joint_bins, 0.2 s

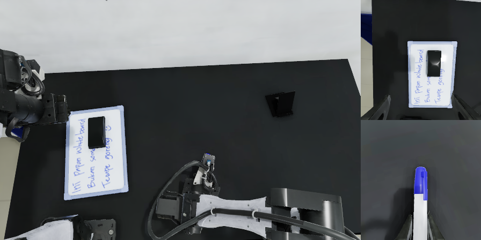R joints 80 108 55 -46 39 101, 149 -60 15, 60 -21 -77, -30 -95 2, 18. L joints 5 83 85 -75 0 0, 299 335 227, 30 3 -95, 8 -100 0, 82. Camera 55 17 807, 34 -2 -94, -5 -100 0

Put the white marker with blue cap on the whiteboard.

128 127 129 127 128 128 28 135 123 140 121 129 135 228
